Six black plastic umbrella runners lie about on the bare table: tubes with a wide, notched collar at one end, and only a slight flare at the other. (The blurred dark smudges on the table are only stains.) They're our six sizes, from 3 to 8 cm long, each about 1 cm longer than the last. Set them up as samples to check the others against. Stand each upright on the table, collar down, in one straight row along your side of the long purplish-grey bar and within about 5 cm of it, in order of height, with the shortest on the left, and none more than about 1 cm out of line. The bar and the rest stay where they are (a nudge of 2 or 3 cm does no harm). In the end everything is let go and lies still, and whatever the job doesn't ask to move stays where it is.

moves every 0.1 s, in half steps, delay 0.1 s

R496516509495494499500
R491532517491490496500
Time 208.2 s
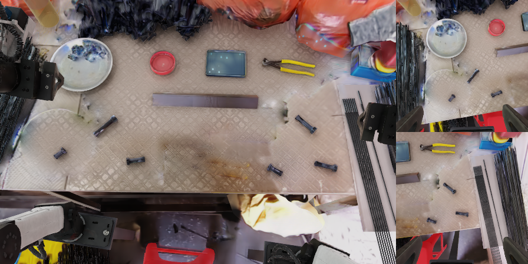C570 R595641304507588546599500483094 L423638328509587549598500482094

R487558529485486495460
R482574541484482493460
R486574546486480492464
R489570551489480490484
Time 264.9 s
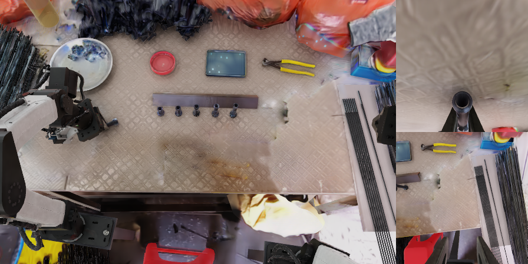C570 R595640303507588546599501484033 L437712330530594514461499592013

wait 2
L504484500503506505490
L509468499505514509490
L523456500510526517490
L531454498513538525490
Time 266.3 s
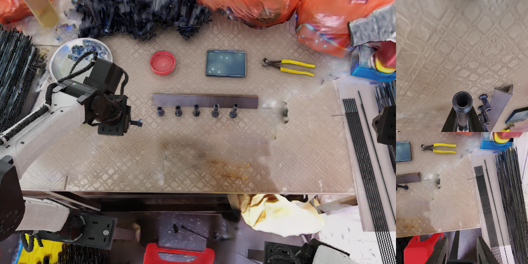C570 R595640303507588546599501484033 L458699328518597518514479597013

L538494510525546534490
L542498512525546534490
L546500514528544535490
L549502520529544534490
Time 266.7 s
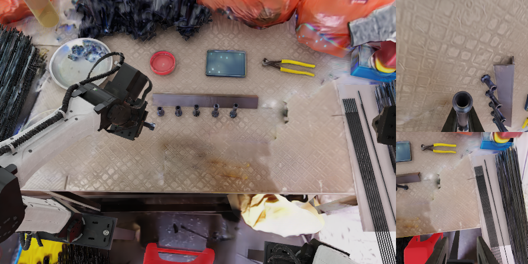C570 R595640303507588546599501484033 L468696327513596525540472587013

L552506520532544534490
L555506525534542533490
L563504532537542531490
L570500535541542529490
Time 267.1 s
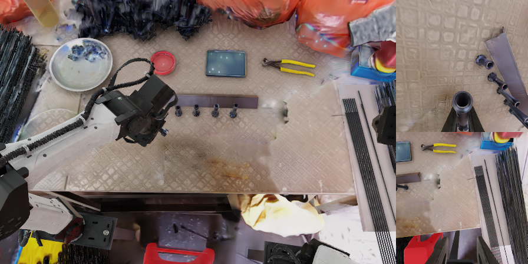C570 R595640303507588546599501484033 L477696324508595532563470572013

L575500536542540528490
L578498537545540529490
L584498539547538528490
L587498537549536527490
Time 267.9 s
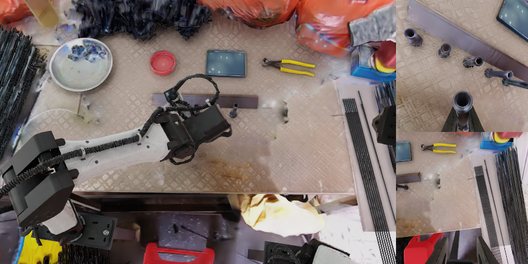C570 R595640303507588546599501484033 L504696325508582556591471530013

L573492536547516521490
L572494534544514518490
L577498528545516520490
L578496530546514522490
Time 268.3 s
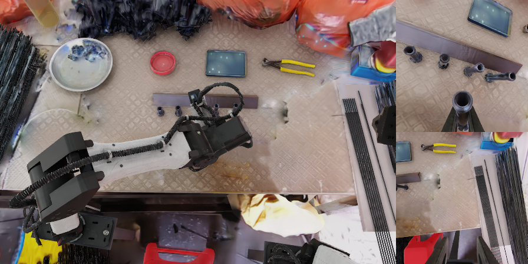C570 R595640303507588546599501484033 L514696326509574566595474516013

L575496532545510520490
L582496528546510519490
L582498528547508521490
L570498528544504518490
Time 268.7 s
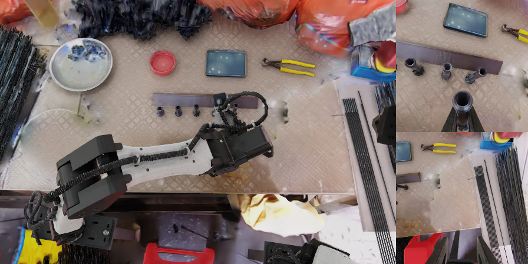C570 R595640303507588546599501484033 L526695328509564576598480505013

L570500528545502520490
L566500528543500521490
L568502532543498521490
L561508531540496520490
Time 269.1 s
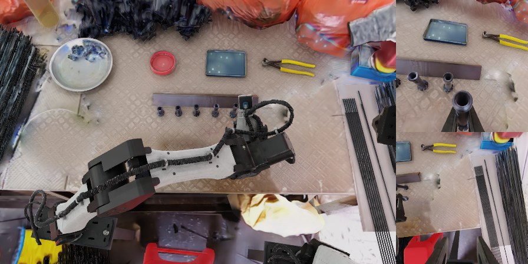C570 R595640303507588546599501484033 L539694330509554584599487498013

L538514536537490520490
L520518542535488519490
L502522543532486518490
L493526544529484518490
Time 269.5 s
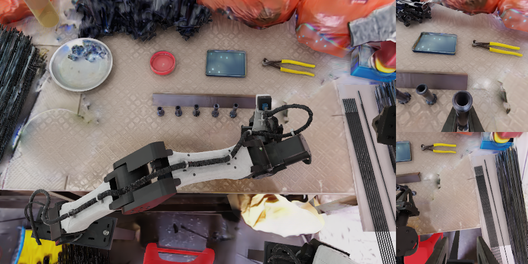C570 R595640303507588546599501484033 L545695334505545589600493498013

L493528539527486514490
L490528538526486512490
L488530535523486512490
L491530531522486510490
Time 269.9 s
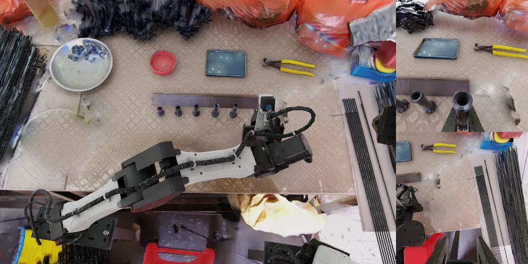C570 R595640303507588546599501484033 L545698337501540592600499500013

L492532526521486508490
L493532523521488508490
L492532521519488505490
L491534520516490504490
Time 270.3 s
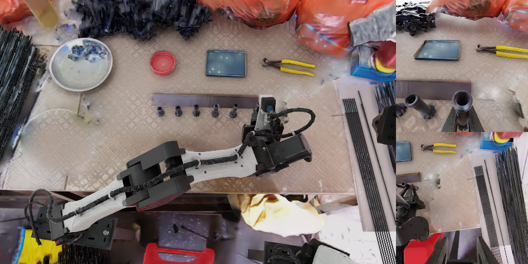C570 R595640303507588546599501484033 L545700339498537593600501502013

L490534518516490504490
L490534518515490505490
L487534517515490505490
L486534515513490506490
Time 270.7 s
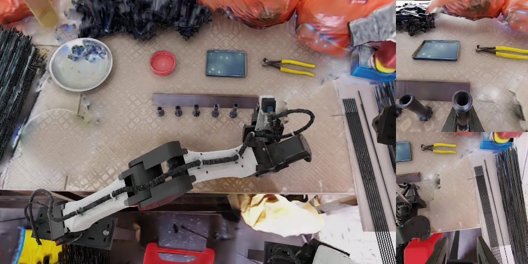C570 R595640303507588546599501484033 L546701339498536593600500502013

L486528515513490506490
L485526514513490506490
L485526514513490506490
L485526514513490506490
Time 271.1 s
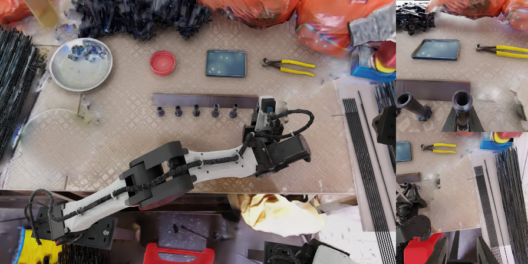C570 R595640303507588546599501484033 L545702339498535594600500502013

L487524513510492506490
L491510508509494504490
L494502506505496501490
L495504503
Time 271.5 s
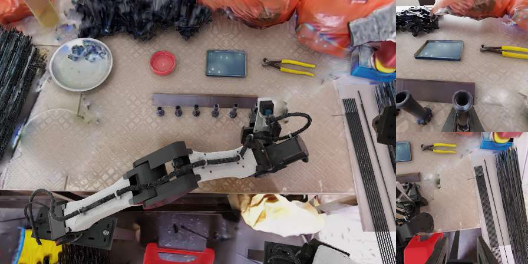C570 R595640303507588546599501484033 L544705341494531595600502505013

hold
hold
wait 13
L499502498498500501530
L499502498498500501530
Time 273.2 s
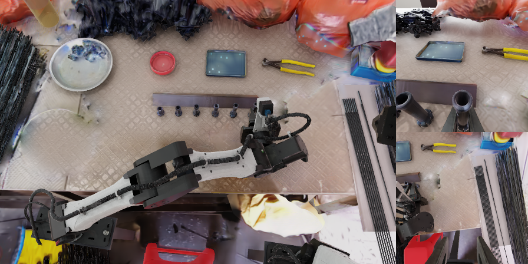C570 R595640303507588546599501484033 L544705341493529595600502507019

L499502498498500501523
hold
hold
hold
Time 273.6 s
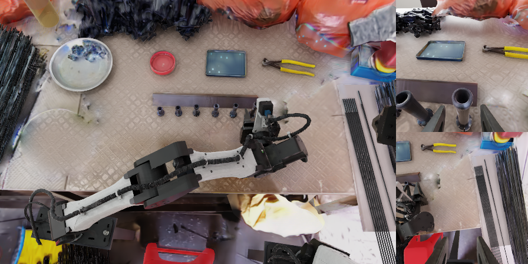C570 R595640303507588546599501484033 L543705341493530595600503506041

hold
L504496500
L504490491
L506484483
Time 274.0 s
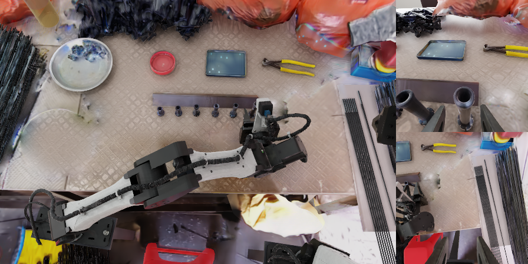C570 R595640303507588546599501484033 L543706341492530595600504507041

L506470466
L505456453
L501428432491504493500
L495402421480504491500
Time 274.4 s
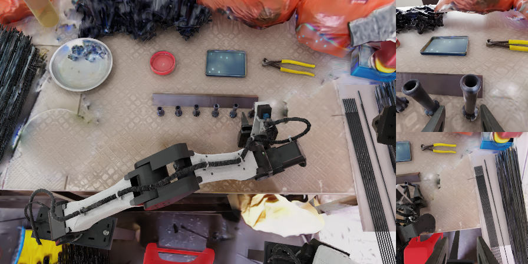C570 R595640303507588546599501484033 L542708336492533594600507507041

L478370425467504487500
L483372452474502483500
L468364458468500482500
L455378464460502484500
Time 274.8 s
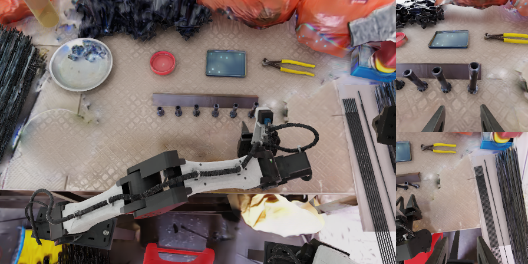C570 R595640303507588546599501484033 L540695327494545589600505504041

L439386464450504490500
L446396472457504491500
L448412482467504492500
L466442490480502493500
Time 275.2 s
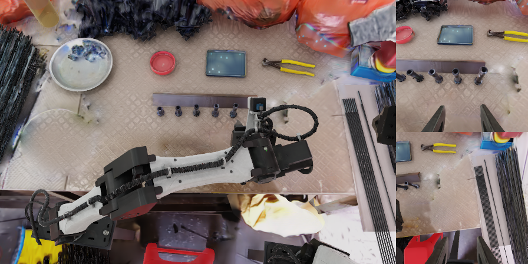C570 R595640303507588546599501484033 L533683323497562579600502503041

L479460489487502494500
L488470488491504496500
L492468491495502496500
L491464493497502495500
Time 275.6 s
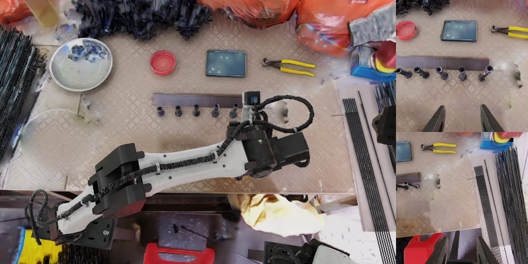C570 R595640303507588546599501484033 L531683323496566575600503502041

L492462495499502494500
L495462496500502493500
L497466499500502493500
L497482499
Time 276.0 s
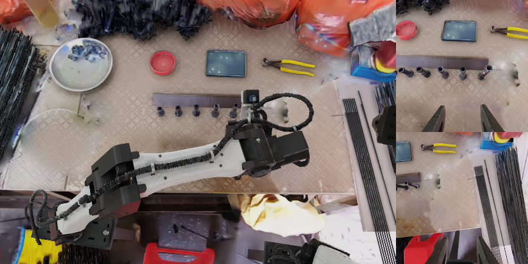C570 R595640303507588546599501484033 L530678322499566575600499502041

hold
L498512501
L498512501
L498512501
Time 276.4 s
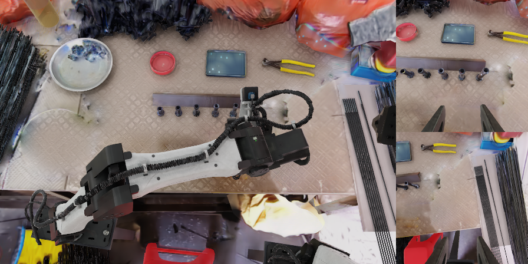C570 R595640303507588546599501484033 L530677322500566575600499502041

L501508502
L501508502
L501506502
L501506502
L503506501
L503506501
L503506501
L503506501
L503506501
L503506501
L503506501
L503506501
L502506499
L500504500
L500504500
L500504500
hold
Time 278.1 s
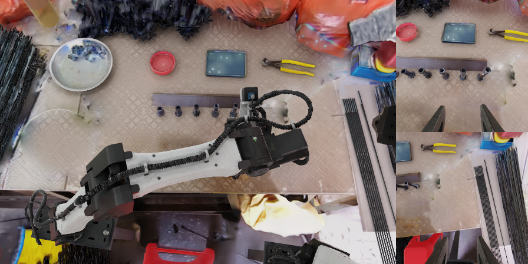C570 R595640303507588546599501484033 L530678322499567575600500501041

hold
hold
hold
hold
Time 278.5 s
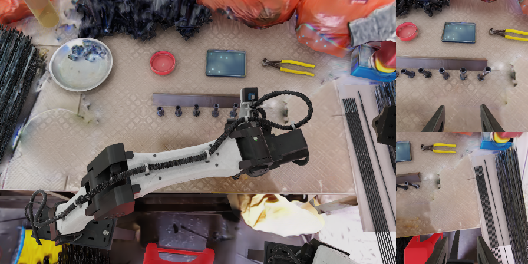C570 R595640303507588546599501484033 L530678322499567574600500501041

hold
hold
hold
hold
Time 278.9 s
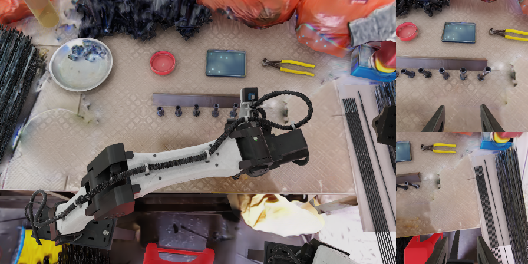C570 R595640303507588546599501484033 L530678322499567574600500501041

done
